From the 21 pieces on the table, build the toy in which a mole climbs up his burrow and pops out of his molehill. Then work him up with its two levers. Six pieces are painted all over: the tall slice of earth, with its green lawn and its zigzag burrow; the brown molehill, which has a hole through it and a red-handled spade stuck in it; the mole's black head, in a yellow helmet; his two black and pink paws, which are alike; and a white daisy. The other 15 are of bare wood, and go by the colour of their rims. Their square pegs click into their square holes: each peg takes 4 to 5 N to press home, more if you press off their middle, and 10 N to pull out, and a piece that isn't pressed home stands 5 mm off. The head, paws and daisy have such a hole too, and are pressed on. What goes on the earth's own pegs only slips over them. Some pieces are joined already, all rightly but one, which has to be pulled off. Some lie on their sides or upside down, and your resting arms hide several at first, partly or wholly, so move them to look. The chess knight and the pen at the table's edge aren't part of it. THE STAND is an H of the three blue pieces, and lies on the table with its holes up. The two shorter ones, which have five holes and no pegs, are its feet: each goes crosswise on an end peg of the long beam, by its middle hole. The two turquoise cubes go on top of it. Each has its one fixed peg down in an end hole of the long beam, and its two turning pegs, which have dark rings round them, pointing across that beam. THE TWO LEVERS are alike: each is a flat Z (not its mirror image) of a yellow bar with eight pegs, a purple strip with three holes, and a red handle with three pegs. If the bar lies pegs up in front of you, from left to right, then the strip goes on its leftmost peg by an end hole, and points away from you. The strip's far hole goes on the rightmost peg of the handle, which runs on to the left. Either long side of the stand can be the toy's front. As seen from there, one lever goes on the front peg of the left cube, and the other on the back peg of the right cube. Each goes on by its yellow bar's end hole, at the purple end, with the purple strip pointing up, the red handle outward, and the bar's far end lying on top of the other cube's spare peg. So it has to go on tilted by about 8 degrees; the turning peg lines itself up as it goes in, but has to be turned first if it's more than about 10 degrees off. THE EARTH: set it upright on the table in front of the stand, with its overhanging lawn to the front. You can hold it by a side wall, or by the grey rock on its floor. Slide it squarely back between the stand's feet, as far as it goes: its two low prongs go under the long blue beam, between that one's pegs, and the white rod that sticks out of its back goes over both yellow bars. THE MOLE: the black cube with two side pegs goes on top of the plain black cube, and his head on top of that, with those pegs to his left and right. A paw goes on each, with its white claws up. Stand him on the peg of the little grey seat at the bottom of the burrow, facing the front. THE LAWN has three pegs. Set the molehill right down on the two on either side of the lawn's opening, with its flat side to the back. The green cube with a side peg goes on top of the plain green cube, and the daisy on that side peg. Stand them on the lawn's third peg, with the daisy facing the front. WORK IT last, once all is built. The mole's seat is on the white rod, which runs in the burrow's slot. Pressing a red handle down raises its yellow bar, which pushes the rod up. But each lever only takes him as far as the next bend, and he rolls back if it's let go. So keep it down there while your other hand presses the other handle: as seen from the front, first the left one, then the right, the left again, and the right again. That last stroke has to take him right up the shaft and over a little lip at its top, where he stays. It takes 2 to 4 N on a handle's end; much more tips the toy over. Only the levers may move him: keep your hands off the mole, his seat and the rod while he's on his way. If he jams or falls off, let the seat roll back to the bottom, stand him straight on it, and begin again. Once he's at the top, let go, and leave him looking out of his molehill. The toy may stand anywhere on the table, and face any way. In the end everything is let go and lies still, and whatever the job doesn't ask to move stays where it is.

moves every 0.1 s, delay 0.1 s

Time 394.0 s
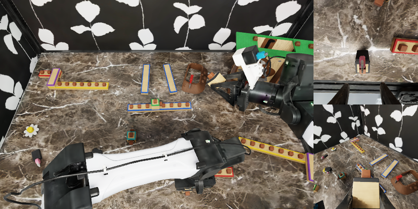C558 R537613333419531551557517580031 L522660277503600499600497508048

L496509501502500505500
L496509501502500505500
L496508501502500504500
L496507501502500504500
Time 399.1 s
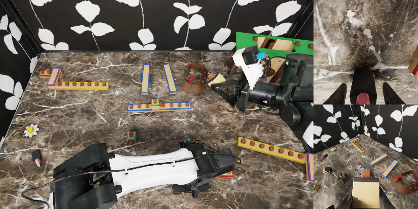C558 R537613333419531551557517580031 L522677277501600500600499507056

L496504501501501502460
L497504501501501502461
L497504501501500502470
L497504501501500502470
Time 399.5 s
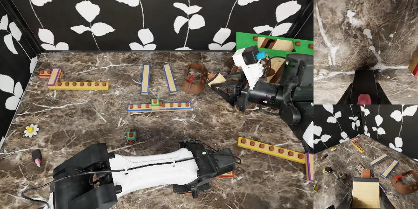C558 R537613333419531551557517580031 L522677277501600500600499507031

L497504501501500502470
L497504501
L497504501
L497504501
L497504501
L497495501
L497486501
L495472501503503501490
L494459502505506500490
L494457504510511496490
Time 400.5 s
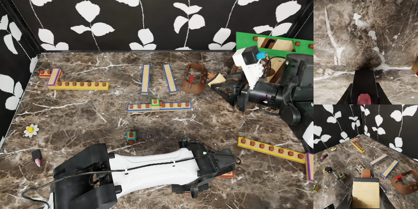C558 R537613333419531551557517580031 L520676278498600501600502506031

L494455505515516493490
R497503495498497499490 L492458507518519491490
R495505490496495499490 L492464509519520491490
R490509481492491498490 L493468511520521490490
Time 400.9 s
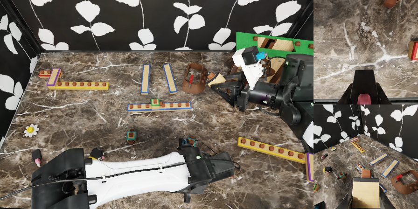C558 R537614332419531550557518580031 L515668278500599514600501492031

R485511473489488498490 L494469513520521490490
R481513466487484498490 L495466513521522489490
R477512460485482498490 L498464514521522488490
R477514457483480498490 L497464514521522488490
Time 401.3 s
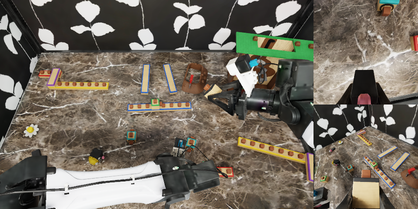C558 R534619325416538539550525583031 L508664280507595529596502472031

R477517456482480497490 L498464514522522488490
R478519455481480497490 L497464513522522488490
R478519453480480497490 L498463513522522487490
R478517453480480498490 L498462513522522487490
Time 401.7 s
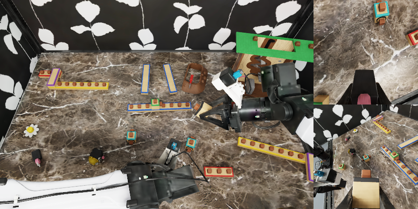C558 R528624313413547516535537586031 L502659283519588543588504453031

R479515454480480498490 L499461513522522487490
R479513455481481499490 L499461514522522487490
R480512456481482499490 L499461514522522487490
R474506466484485500490 L498461515523522487490
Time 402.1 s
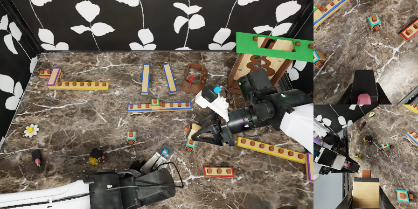C558 R521631300414551491521550584031 L497654284534579551576509435031

R468502476486488500490 L499460514523522487490
R468496489491493501490 L501459511523523487490
R470492499494498502490 L503459509522524486490
R477491505496501503490 L505459507522525486490
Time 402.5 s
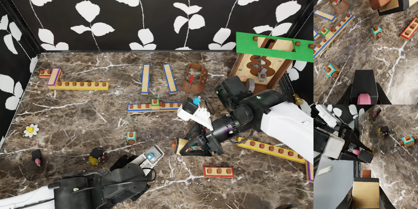C558 R513634292418551474511559580031 L491649288547567557563520425031

R481492506496501502490 L505459506522526486490
R487493506497501502490 L507458504523527486490
R491494504497500501490 L508458503523528486490
R494495502 L510457501524529486490
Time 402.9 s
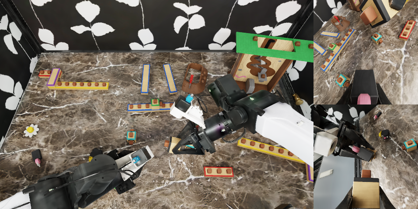C558 R509633293417550475512560579031 L486645291561555557550530419031

R495496501 L511457499525530486490
R495497501 L513457496526531486490
R495497500 L513456494527531486490
R495497500 L515456493528531486490
